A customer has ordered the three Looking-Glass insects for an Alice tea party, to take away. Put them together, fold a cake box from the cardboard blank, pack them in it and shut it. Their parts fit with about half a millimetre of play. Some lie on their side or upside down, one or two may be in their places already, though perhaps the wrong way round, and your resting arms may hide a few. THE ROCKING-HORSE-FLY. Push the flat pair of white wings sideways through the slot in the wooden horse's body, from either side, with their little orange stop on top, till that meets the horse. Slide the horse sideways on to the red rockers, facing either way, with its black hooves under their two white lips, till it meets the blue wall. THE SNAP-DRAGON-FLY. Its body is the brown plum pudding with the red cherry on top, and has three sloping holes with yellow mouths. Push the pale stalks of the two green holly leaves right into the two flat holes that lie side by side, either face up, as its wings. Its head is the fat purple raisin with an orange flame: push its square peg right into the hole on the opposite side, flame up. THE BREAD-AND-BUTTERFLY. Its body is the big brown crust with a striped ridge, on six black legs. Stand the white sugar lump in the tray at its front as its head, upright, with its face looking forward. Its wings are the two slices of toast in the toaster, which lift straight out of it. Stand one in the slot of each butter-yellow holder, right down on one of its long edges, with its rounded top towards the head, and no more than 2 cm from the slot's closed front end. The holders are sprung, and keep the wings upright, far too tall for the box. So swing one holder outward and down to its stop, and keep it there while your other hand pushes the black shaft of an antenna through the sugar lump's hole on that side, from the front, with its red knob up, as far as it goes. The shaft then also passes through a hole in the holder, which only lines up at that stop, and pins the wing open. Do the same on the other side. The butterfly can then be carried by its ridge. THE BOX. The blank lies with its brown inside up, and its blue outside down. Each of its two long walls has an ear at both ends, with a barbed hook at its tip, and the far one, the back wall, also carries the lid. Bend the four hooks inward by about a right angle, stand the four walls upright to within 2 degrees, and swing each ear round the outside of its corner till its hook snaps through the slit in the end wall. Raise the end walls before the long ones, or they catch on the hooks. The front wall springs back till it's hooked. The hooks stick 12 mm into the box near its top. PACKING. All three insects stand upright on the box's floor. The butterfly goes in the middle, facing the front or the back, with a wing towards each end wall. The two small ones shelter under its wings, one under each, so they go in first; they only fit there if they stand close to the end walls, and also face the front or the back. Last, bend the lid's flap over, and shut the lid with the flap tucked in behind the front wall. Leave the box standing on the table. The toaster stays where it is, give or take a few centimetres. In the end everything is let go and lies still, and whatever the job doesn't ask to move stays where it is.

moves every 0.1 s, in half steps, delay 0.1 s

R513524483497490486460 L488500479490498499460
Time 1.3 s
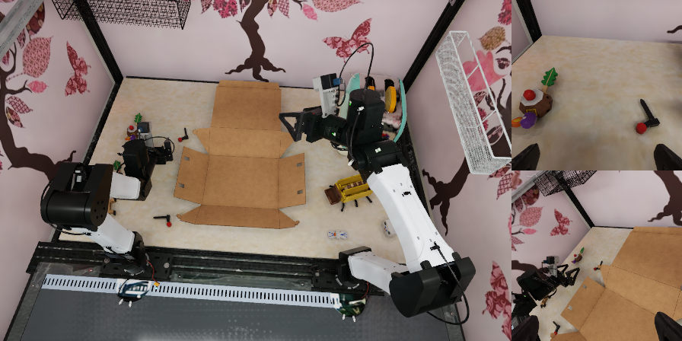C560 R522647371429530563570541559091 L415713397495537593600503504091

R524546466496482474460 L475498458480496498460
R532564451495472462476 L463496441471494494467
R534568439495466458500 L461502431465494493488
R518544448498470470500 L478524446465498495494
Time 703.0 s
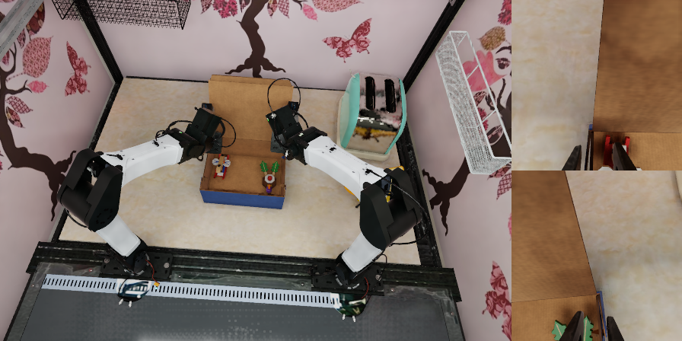C560 R525697387505575566600501492020 L465707393508575566600497491026

L492530499494500506500
L492530499494500506500
L492530499494500506500
L492528499494500506500
L492528499494500506500
L492524499496500506500
L492520499
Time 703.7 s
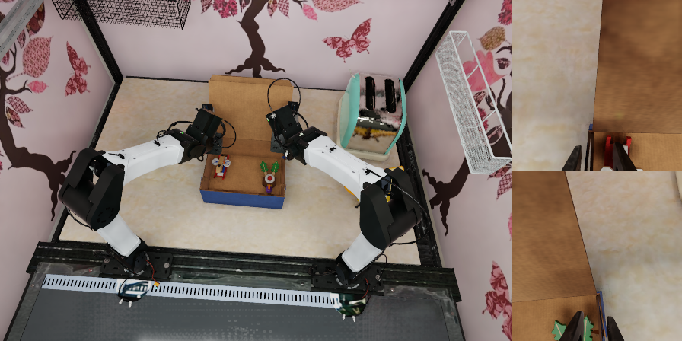C560 R525697387505575566600501492020 L465708393508576565600498491026

L492520499
L492518499
L492518499
L492518499
L492518499
L492518499
L492518499
L494516498
L494510500
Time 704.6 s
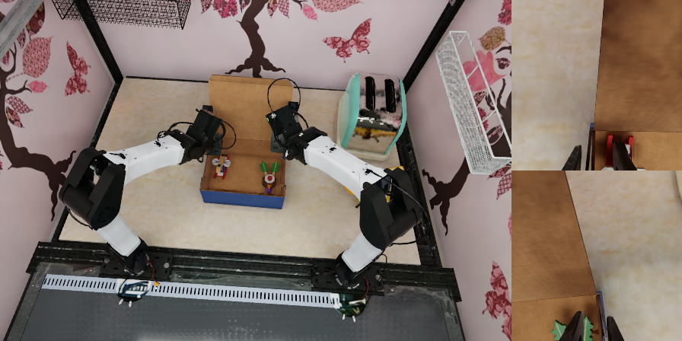C560 R525697387505575566600501492020 L464709393507576564600498491026

L496504502
L496500502
L496500502
L496500502
L496500502
L496500502
L496500502
L496500502
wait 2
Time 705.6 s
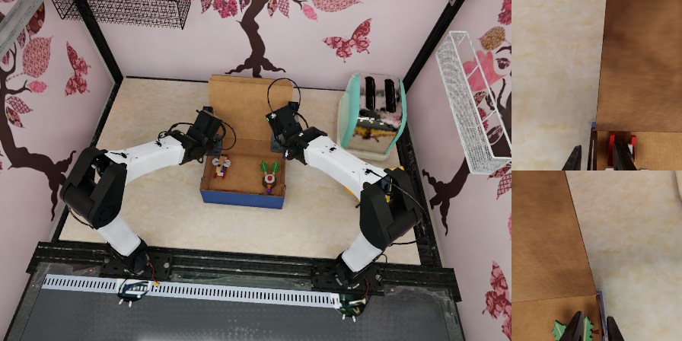C560 R525697387505575566600501492020 L464710393507577564600499491026

hold
L500500500500500500474
L500500500500500500474
L500500500500500500491
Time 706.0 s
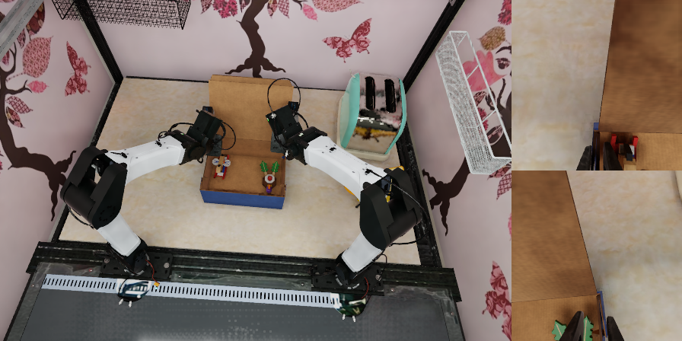C560 R525697387505575566600501492020 L463710393506577564600500491007

hold
hold
hold
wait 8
L500500500500500500516
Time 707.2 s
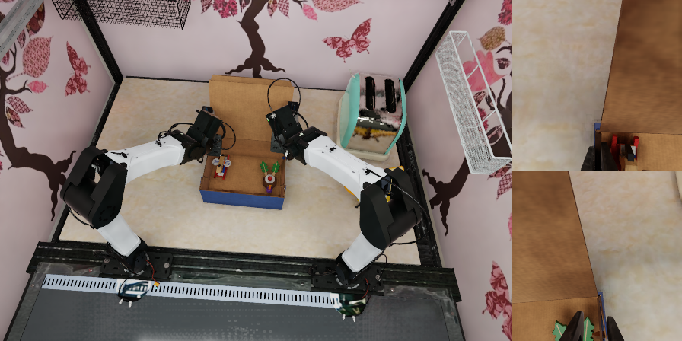C560 R525697387505575566600501492020 L463710393506577564600500491005

L500500500500500500516
L500500500500500500513
hold
L502488502
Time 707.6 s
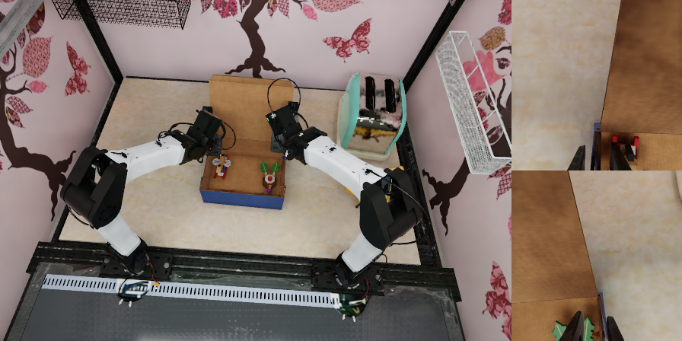C560 R525697387505575566600501492020 L463710393506577564600500491020

L502476504
L502458504502500498500
L504442506
L502426504
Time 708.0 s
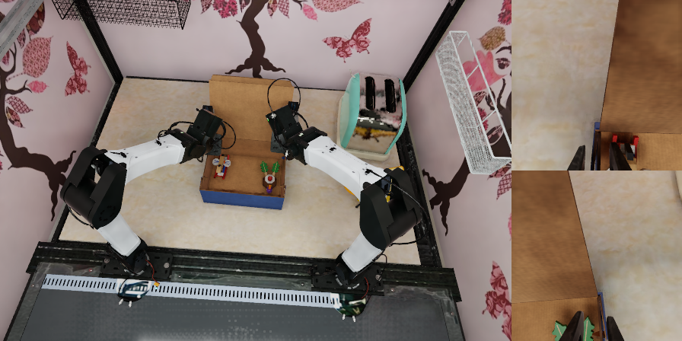C560 R525697387505575566600501492020 L464709393506577564600500491020

L500414500
L498426498
L498446494
L495468492
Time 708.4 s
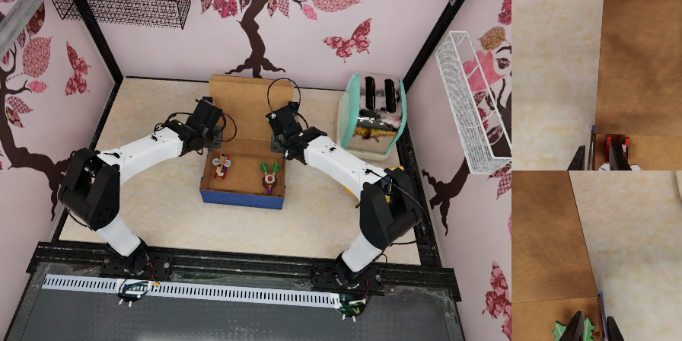C560 R525697387505575566600501492020 L464701395506576564600500491020

L496478494
L498474498
L500474500
L500472500
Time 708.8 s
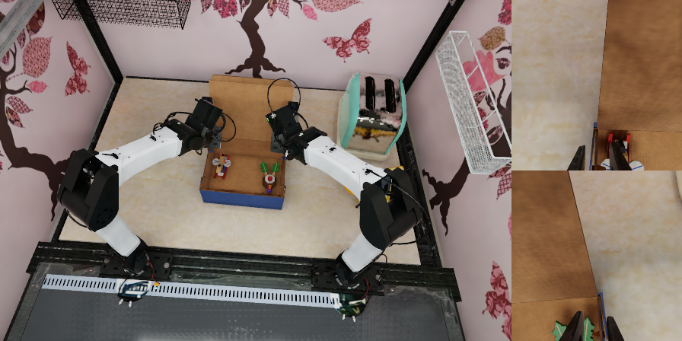C560 R525697387505575566600501492020 L464701394505577563600501491020

L500472500
L500472500
L500472500
L500472500
L500472500
L502472502
L502476502
L502486502
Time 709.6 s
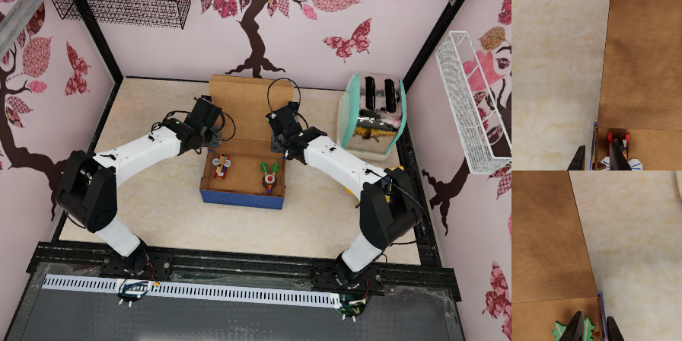C560 R525697387505575566600501492020 L464699394506576564600500491020

hold
hold
hold
R527500484498500500513 L499488488500508496480
R554502470496500500513 L496480474497518492480
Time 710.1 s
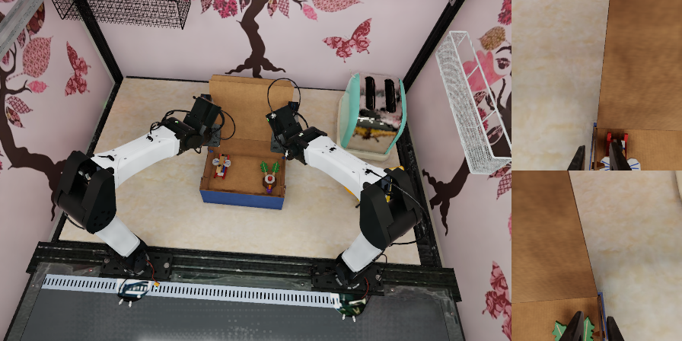C560 R525697387505575566600501492023 L464698394506576564600500491013

R575498458494500500507 L493472462497526488494
R562482471 L493486464495524492500
R560478471500496504500 L497500458491526493500
R561488463496494502500 L501508454488530495500
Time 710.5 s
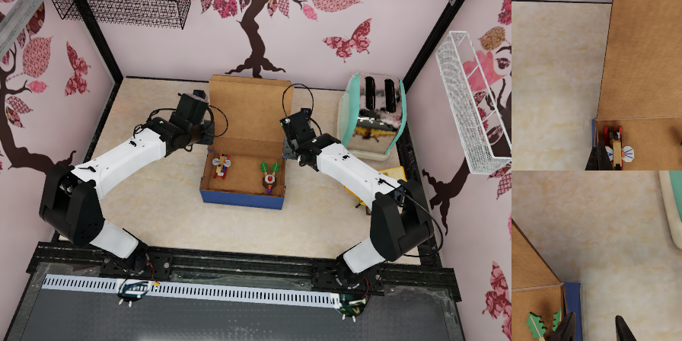C560 R535699382506577563599500490032 L462690391516573566598494483000

R577496454494494500500 L498508446487534493500
R558490466496496502500 L501504456489528493500
R555492464496494500500 L503502456489530493500
R559494459494492500500 L503504454489532493500
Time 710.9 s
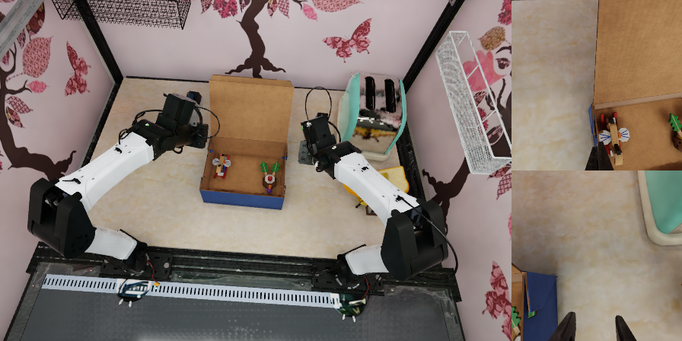C560 R546698377506578562599501489032 L460687386526574562595490472000

R574498450492494501500 L500502448487536491500
R559494459494494500500 L503504454489530493500
R551496460494492500500 L504502452489532491500
R555502458492490501500 L506504449489534491500
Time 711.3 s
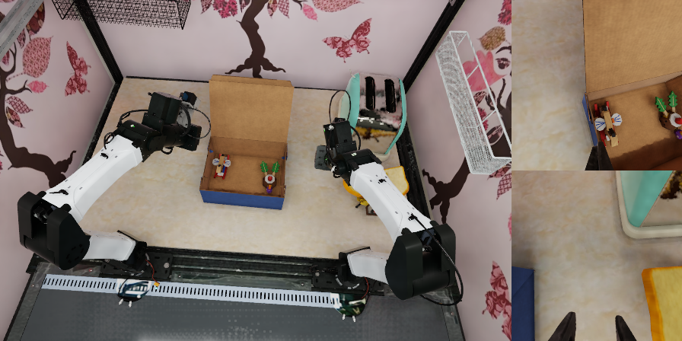C560 R557697372507579560599500488032 L459683381537573557591485460000

R568504449490492501500 L502500446489536489500
R553500458492492501500 L506502453489530491500
R547498458494488500500 L508502451489532491500
R551502456492488503500 L508498449489534491500
